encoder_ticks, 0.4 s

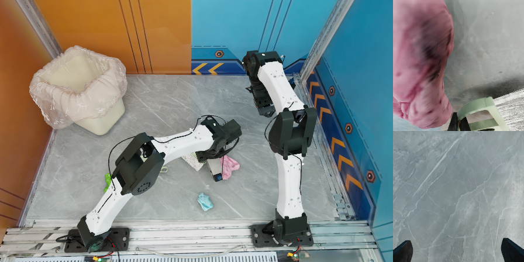R joints 9 134 133 -90 23 92, 451 -301 140, 5 -40 -92, -99 -12 -1, 91. L joints -56 133 109 -60 -14 107, 296 -65 29, 26 6 -96, -30 96 -2, 4. Camera -110 1 851, 53 -3 -85, -3 -100 2
2146,3568,3560,1026,2313,3100,91,1405,3566,3289,1364,1887,3266,4

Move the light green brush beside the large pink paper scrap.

2146,3568,3560,1026,2313,3100,91,1405,3565,3297,1353,1887,3275,0
